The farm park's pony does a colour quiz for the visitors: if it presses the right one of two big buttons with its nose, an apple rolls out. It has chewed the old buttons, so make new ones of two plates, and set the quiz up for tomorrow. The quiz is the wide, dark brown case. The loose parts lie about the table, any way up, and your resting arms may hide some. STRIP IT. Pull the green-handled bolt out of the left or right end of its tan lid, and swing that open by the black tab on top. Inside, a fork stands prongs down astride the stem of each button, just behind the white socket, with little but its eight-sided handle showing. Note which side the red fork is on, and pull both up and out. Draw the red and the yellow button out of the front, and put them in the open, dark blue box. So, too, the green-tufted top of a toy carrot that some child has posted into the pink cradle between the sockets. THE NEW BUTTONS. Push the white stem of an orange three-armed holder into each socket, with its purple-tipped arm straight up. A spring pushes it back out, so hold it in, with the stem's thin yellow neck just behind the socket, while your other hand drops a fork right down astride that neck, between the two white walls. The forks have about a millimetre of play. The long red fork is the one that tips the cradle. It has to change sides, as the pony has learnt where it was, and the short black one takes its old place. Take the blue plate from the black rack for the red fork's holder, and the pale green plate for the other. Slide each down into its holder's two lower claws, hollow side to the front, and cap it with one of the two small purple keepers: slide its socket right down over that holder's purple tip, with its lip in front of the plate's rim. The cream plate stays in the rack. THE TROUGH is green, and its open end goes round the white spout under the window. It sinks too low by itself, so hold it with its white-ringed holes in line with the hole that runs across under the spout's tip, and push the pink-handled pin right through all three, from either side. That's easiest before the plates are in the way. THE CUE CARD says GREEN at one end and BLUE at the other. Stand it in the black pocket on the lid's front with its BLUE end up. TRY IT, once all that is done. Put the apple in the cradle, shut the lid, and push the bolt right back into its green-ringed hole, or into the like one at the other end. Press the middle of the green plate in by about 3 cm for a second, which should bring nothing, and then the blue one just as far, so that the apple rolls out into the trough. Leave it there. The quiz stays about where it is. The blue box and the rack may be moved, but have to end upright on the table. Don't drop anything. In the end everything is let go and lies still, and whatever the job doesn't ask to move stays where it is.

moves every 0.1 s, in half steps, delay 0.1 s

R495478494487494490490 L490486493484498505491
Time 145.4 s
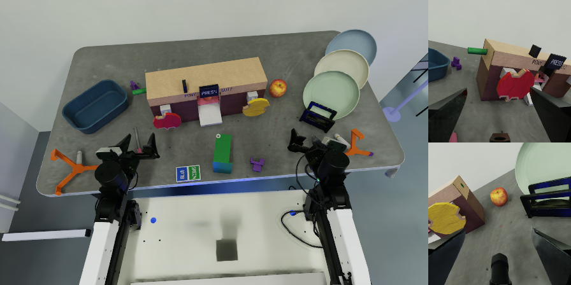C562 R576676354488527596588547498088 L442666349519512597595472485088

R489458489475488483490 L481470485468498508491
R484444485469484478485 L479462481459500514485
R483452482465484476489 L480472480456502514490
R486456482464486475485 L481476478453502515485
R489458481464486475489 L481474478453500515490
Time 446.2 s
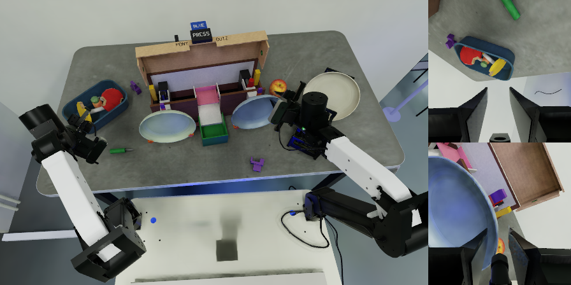C562 R549656377462536585538422550029 L395655346469574560446538425030

R531480433 L495498529506472482500
R521500453494498498500 L494498521504482488500
R528500493478504496511 L497500528507478485506
R540490523464508495511 L500502540507470480506
R548484539458510496517 L500504550508464476505
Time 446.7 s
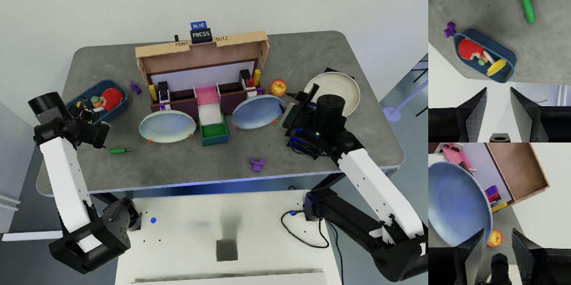C562 R557648373465542584540426554039 L395656352468576556465545418035

R546494542455508496512 L498504549508462476500
R527508523468504496507 L497500530506474482500
R522518527468506496513 L498502532506472482500
R526518542462508496512 L502504540507468480500
R528530559458510498519 L505510546507464478500
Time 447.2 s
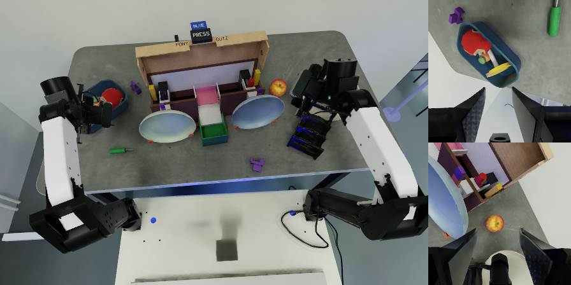C562 R565646384473564572544442568061 L395658361468580551491551414036

R521544554456510499513 L502508547508462476500
R511538531467506500508 L500502533508474483500
R511542529470506500513 L501504528507474485506
R511546539467510500512 L503504535505472484506
R509548537470510500507 L503506532505476484500
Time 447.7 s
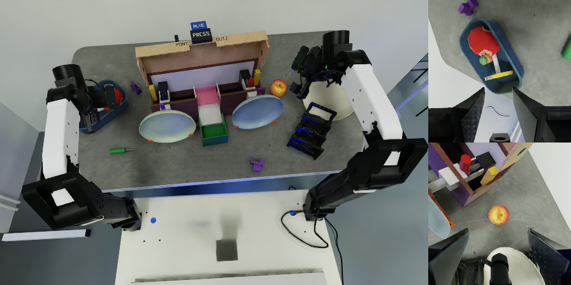C562 R568653397477580556549460578084 L396660370468582547517554418041

R509556534469510501500 L503508530505474484500
R510556540469510501500 L504506534505472484500
R509558537469510501500 L504508534505474484500
R508562532467510500500 L505510536505470484500
R507562533466510502500 L504510544507466480500
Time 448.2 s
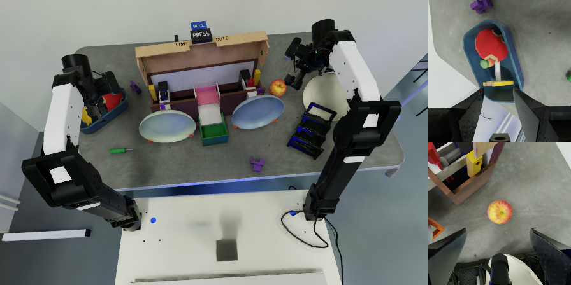C562 R569663408480589540555476580084 L397662378469585543539553424041

R507550518474508501500 L503508532505474486500
R506552509474506501500 L503510532505474484505
R505548516477508500500 L504510541505468481505
R504556518476508502500 L507514550507462478505
R504558508474508501500 L508516549505460476500
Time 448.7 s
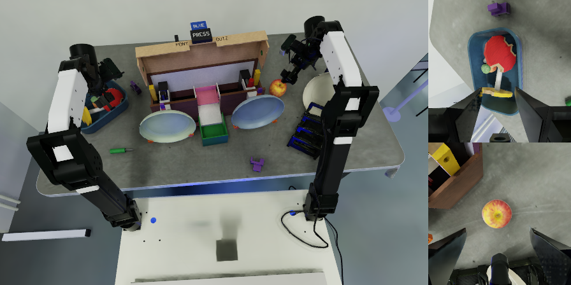C562 R570674416481594527561489579084 L399665387471587539562548438046

R502544504479506501500 L507516550507460478500
R502538501482504501500 L505518549506460479500
R502532497484502501500 L505518549506460479500
R502526494487502500500 L505518549507460478500
R502520491490500500500 L505520546507460478500
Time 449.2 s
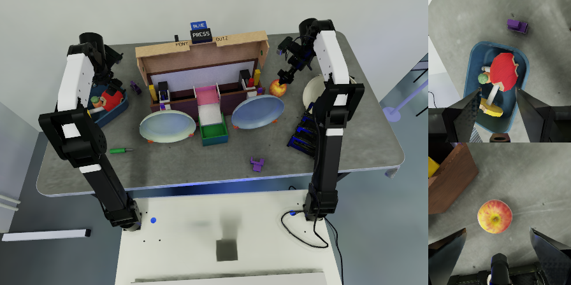C562 R570679419482596521564496577084 L400668400473590535584540462048

R501516488492500501500 L506520545507460478500
R501516488492500501500 L507520543508460476500
R501516488493500500500 L507520543509460474500
R500514490493498500500 L506520542511462476500
R500512493 L504520541513462477500
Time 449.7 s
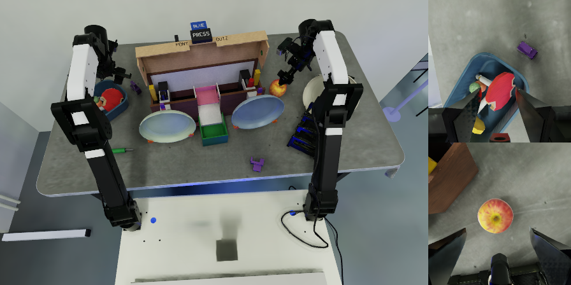C562 R570680418482597518564498577084 L401672410478591534596526492048

R501506496 L504518541513462477500
R500504497 L504518541513462477500
L512524537511462479500
L516530535511460479500
L528538532510460480500
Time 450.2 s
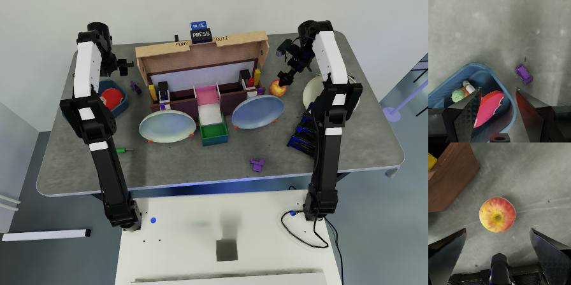C562 R570681418482597517564498577084 L403676419482591537597510522048

L535542530511462483500
L526532522507472490500
L519528515504478495500
L514528508502482497500
L516528505501484498500
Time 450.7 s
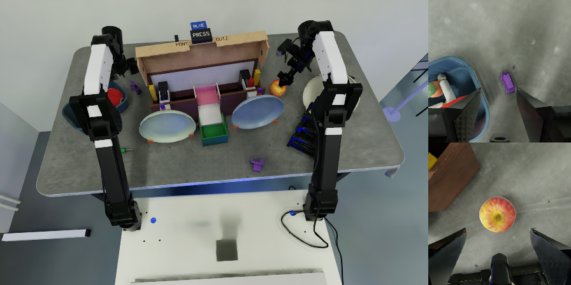C562 R570681418482597517563498577084 L410682423482591538591500541048

L516524505501486498500
L512518507502488501500
L508518506502490501500
L506518505502490501500
L505520504500490500500
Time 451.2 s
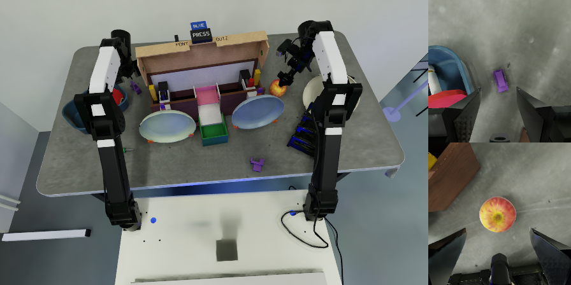C562 R570681418482597517563498577084 L414686423481591537588499548048

L506518505500490500500
L504516505499494502500
L499512504
L496508502
L496506502
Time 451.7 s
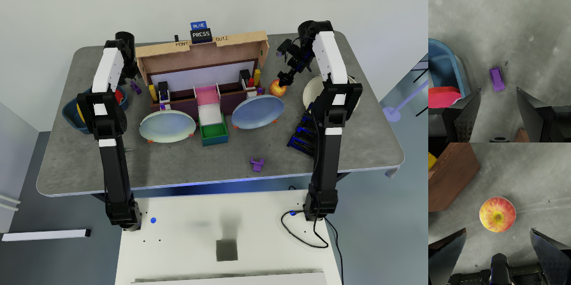C562 R570681418482597517563498577084 L415687424481591536586498550048

L496506502
L496506502
L496504502
L499502502
hold
hold
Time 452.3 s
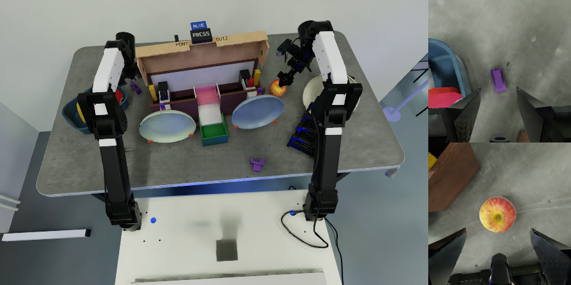C562 R570681418482597517563498577084 L415688424480591536586499551048

L496518509502498501487
L492534514500496500487
L490540513500496500492
L492526507
L491514508
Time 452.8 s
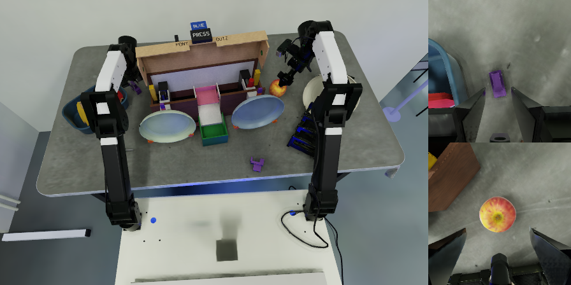C562 R570681418482597517563498577084 L414694426479591536585499552036

L492516507
L492518507
L492516507
L492518507
L492516507
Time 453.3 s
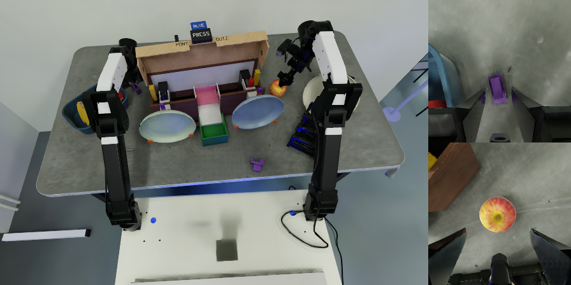C562 R570681418482597517563498577084 L413697428479591536585499553036

L492514507
L495508504
L496504502
hold
L497502500501500498465
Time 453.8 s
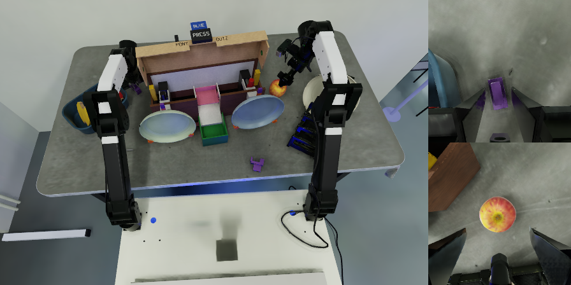C562 R570681418482597517563498577084 L412699428478591536585499553036

L497502500501500498465
L498502499498500499479
L498498499498500499489
L501500498500500500489
L501502498501500498489
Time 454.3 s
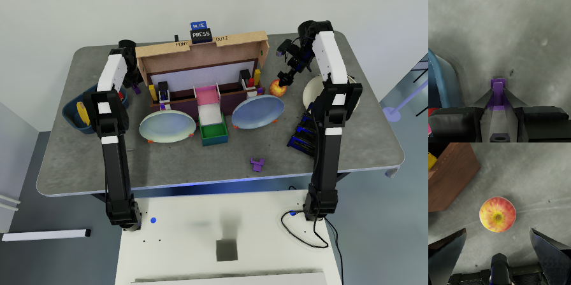C562 R570681418482597517563498577084 L412699428478591536584499554012

hold
hold
hold
hold
L498452496
L496406492501502498490
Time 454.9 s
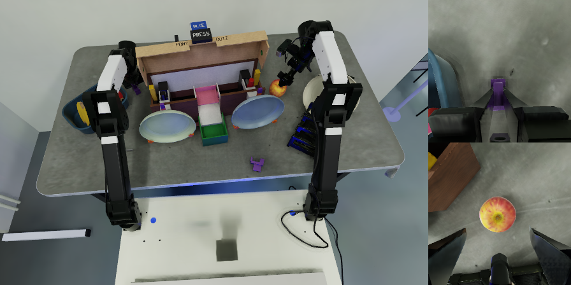C562 R570681418482597517563498577084 L412698428479591536585498553012

L486380479504506495490
L479386461503508492490
L479392446502512491490
L478392440504512491490
L488400427503514490490
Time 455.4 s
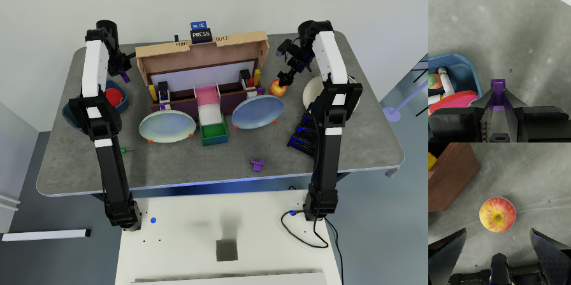C562 R570681418482597517563498577084 L408670420487590541586490549012

L496408419500516490490
L511420410496518492490
L523428407494518495490
L534444416494516498490
L538458428493514500490
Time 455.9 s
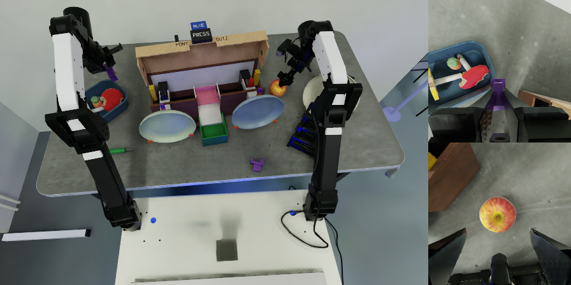C562 R570681418482597517563498577084 L410650401498591541591484539012

L540466438493512502490
L529480459496508502490
L532482459496508502490
L539480452496508505490
L551474443495510506490
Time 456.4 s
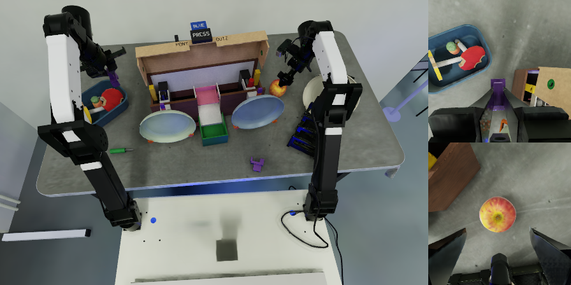C562 R570681418482597517563498577084 L419645389500593538593486533012

L532478462498506506490
L532486462496504505490
L540488455497504508490
L554482446498506506490
L534484463
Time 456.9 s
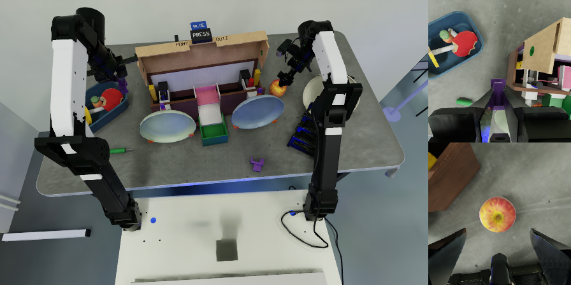C562 R570681418482597517563498577084 L430640378500593536596490526012

L534490466499500504490
L545494461500502507490
L558490451500504507490
L535490464501502506490
L534494468502500507490
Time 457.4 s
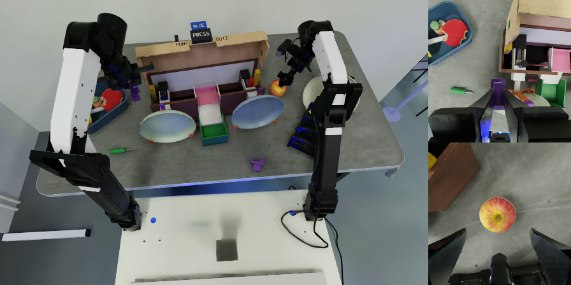C562 R570681418482597517563498577084 L442638370499593535597493522012

L545498464503502510490
L556496460504504508490
L536494470504500505490
L527500478505500506490
L526506482507500508490
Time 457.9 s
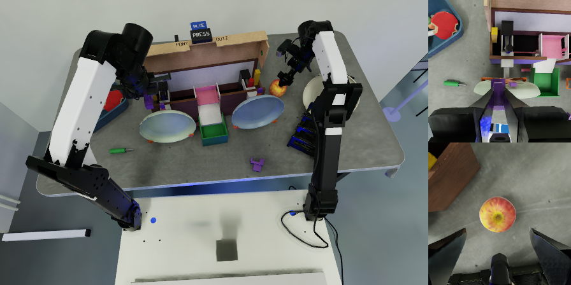C562 R570681418482597517563498577084 L452639362496593536598497519012

L527504485508502506490
L519500492506500505490
L515500494506500505490
L512500494506500505490
L509498494506500505490
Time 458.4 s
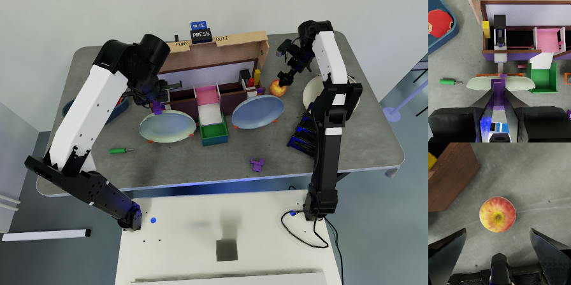C562 R570681418482597517563498577084 L459641360495592539599499516012

L506496495505498504490
L506498495505498504490
L506500495505500504490
L502498497505500504490
L497494500506498502490
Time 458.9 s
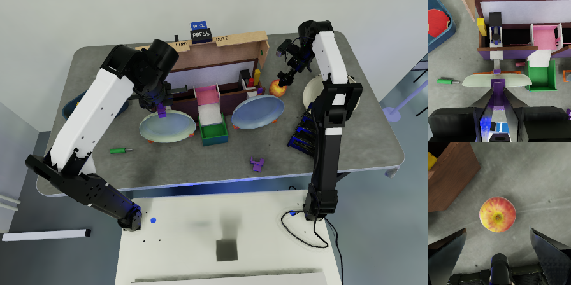C562 R570681418482597517563498577084 L461641358494592540599500514012

L494494501
L494494501
L496496502
L494496501
L496496502
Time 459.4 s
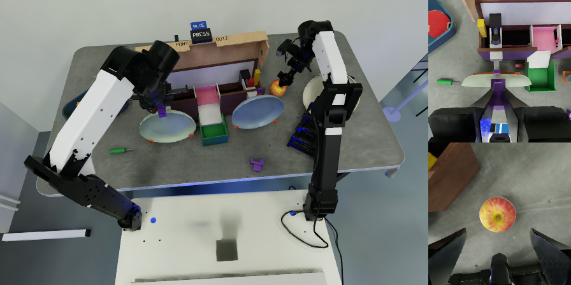C562 R570681418482597517563498577084 L461641358494591541599500515012

L497496500
hold
hold
hold
L499498512502500501490
L497498520504500501490
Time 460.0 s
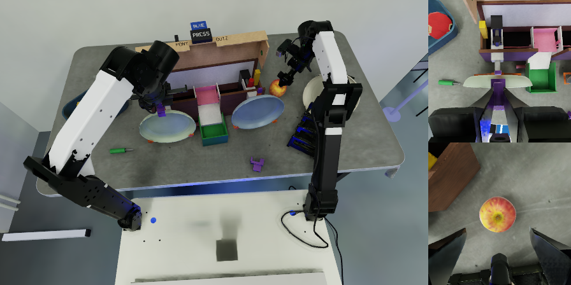C562 R570681418482597517563498577084 L461640359493590542599500516012

L494498521
L495502519504500501490
L497504518505502504490
L498506516
L497510510
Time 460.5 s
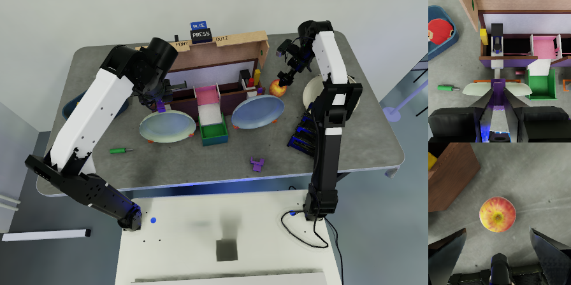C562 R570681418482597517563498577084 L460640363492589546599500517012

L498516506
L499514504
L500506503
hold
hold
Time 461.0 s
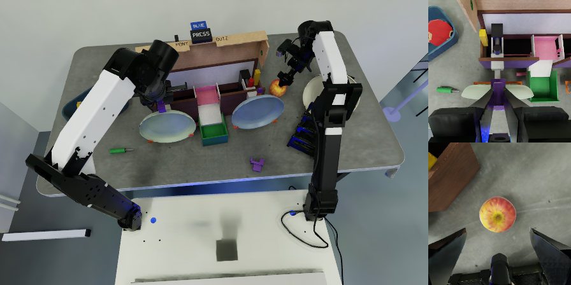C562 R570681418482597517563498577084 L460642363492589546599500517012

hold
L499508502
L499514502
L499512502
L499510502
L499512502
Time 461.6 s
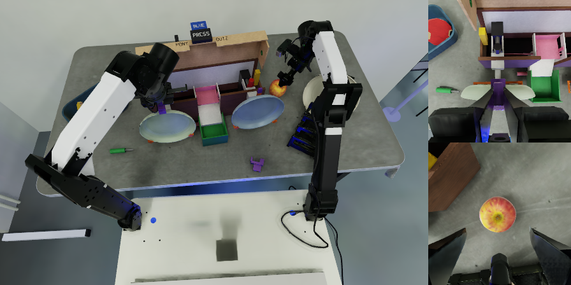C562 R570681418482597517563498577084 L460645363492589546599501516012

L500512500
L500516503
L500520503
L500520503
L500514503
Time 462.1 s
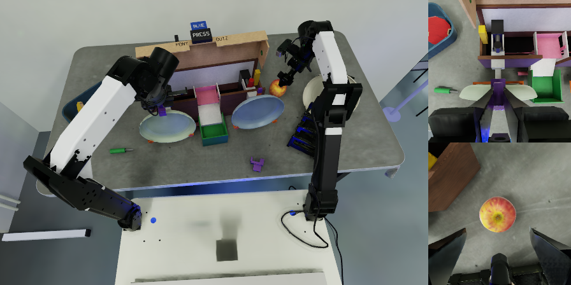C562 R570681418482597517563498577084 L460648363492589545599501516012

L500514503
L500512503
L500506503
hold
hold
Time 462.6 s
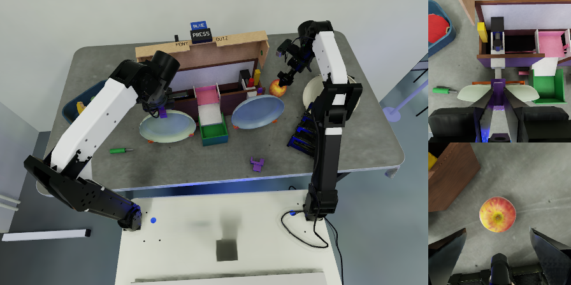C562 R570681418482597517563498577084 L460650363492589545599501516012

hold
L500500503501500498522
L500500503501500498522
L502500501501500498517
hold
hold
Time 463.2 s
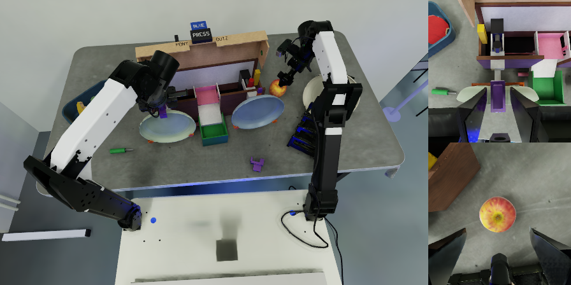C562 R570681418482597517563498577084 L460649364492588546599500516032

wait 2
L507462475
L512422454
L533438450502504501508
L550480455499508504508
L559504462499510504505
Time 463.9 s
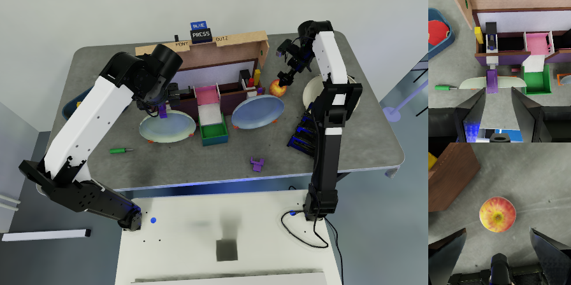C562 R570681418482597517563498577084 L467639356495588547599500510039

L559512469502508504506
L558524474503506502506
L559534475502506501500
L537522488
L539522489503502500506
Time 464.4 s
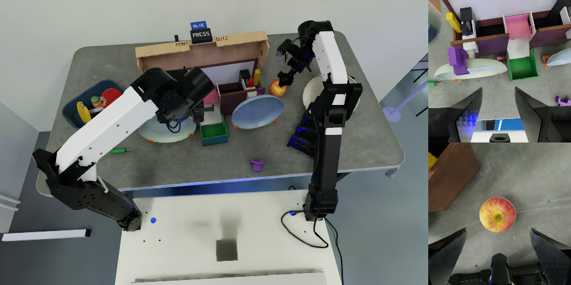C562 R570681418482597517563498577084 L480644349498588548600501502045

L547532485504504501506
L561542479502506501500
L537526491
L534526491503502500505
L544534486503504500505
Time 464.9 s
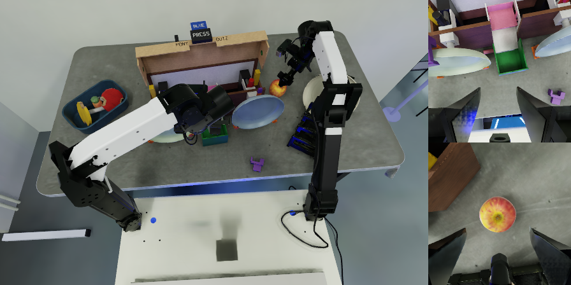C562 R570681418482597517563498577084 L490651345500588548600501497052

L559544479503506500500
L539530489
L536528490503502500505
L543534487503504500505
L556548480503506500500
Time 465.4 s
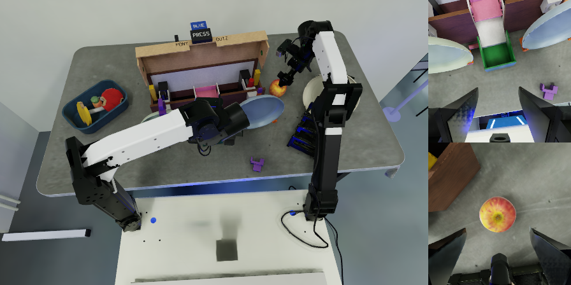C562 R570681418482597517563498577084 L502660340503588548600501491058

L536532490
L536530490504502498500
L543536487504504498500
L556550480503506500500
L537532488
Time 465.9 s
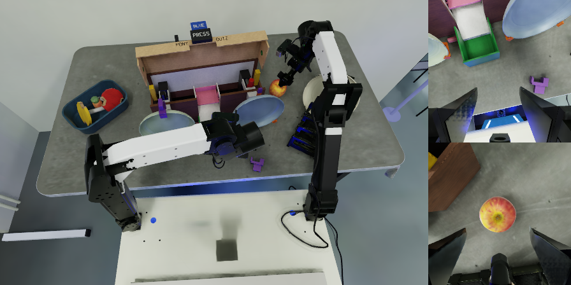C562 R570681418482597517563498577084 L513670335507587548599500486059

L536532490503502500500
L541538486504504501500
L553552480504508501500
L534534488
L534532491504502498500
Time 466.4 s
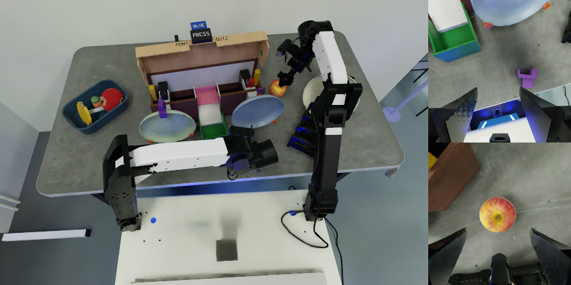C562 R570681418482597517563498577084 L522679331510587548598500480059

L543540487504504498500
L551550483504506498500
L536534490
L526528495503502500500
L525526497504502501500
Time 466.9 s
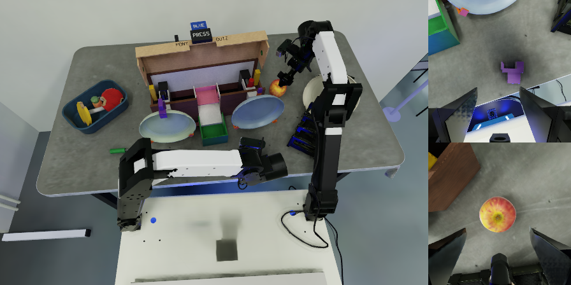C562 R570681418482597517563498577084 L531687328513586549597499476059

L525526497506504499500
L521522496
L516518499503502500500
L511518499
L510516500
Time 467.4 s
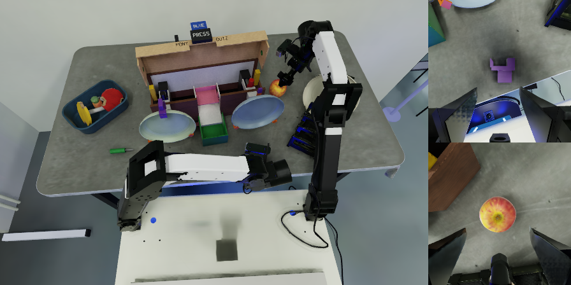C562 R570681418482597517563498577084 L535692326515586549597498474059

L511514499502502501500
L511514499
L514512498
L508510499
L503506500
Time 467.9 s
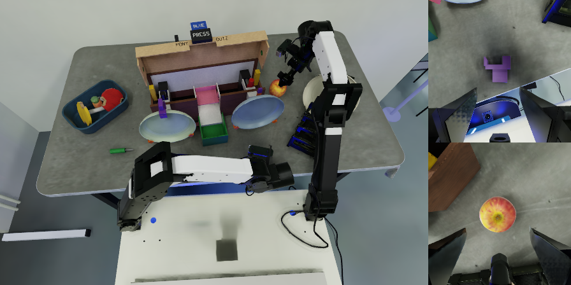C562 R570681418482597517563498577084 L538695326515586549596498473059

hold
hold
hold
hold
hold
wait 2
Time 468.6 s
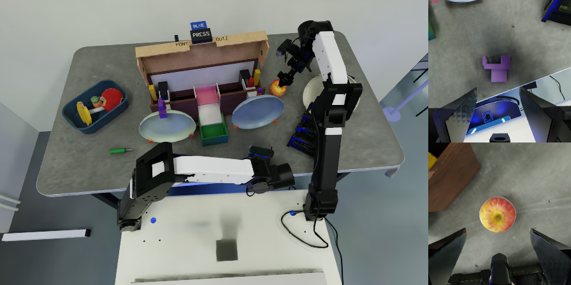C562 R570681418482597517563498577084 L538695326515586550596498473059

hold
hold
L506516512501500498492
L507530520503500500492
L508536526503500500495
L504522518
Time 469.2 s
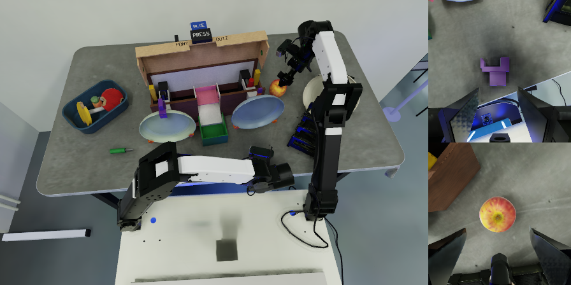C562 R570681418482597517563498577084 L539699328515585551596499474052

L505516514
L503516512
L500520513
L500518513
L501516511
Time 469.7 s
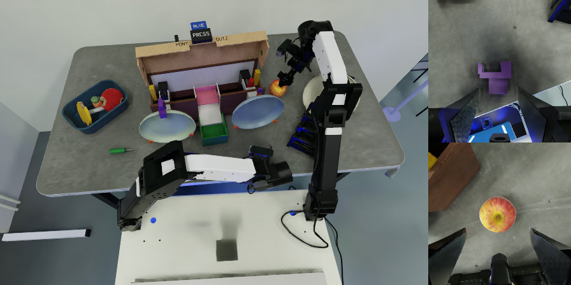C562 R570681418482597517563498577084 L540703331516584551596498474052

L500516510
L501516508
L501514508
L499510504
L499504502
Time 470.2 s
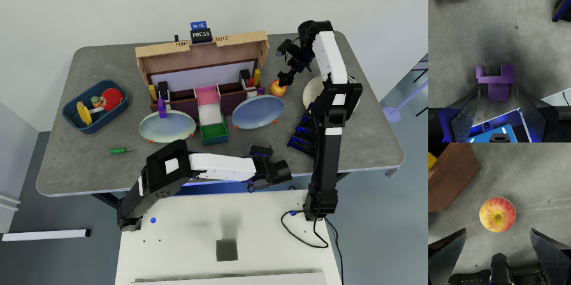C562 R570681418482597517563498577084 L540705333515584552597498474052

L500504500497502500460
L500504500497502500460
L500504500497500500462
L498502499497500500474
L500502497497500500474
